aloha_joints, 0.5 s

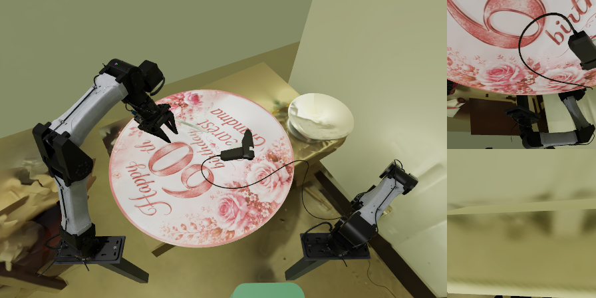R joints -50 181 76 57 9 9, 263 -755 -62, 31 -61 -73, -89 -46 0, 28. L joints -30 117 123 -93 32 -87, 292 128 479, -22 -48 -85, 84 -53 9, 36. Camera -198 -29 1120, 56 -1 -83, -2 -100 0
[-0.528, 2.037, 2.149, -1.623, 0.558, -1.526, 0.38, -0.875, 3.154, 1.323, 0.991, 0.154, 0.158, 0.29]

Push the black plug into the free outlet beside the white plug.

[-0.530, 2.038, 2.151, -1.633, 0.557, -1.528, 0.38, -0.861, 3.067, 1.143, 1.053, 0.160, 0.166, 0.30]
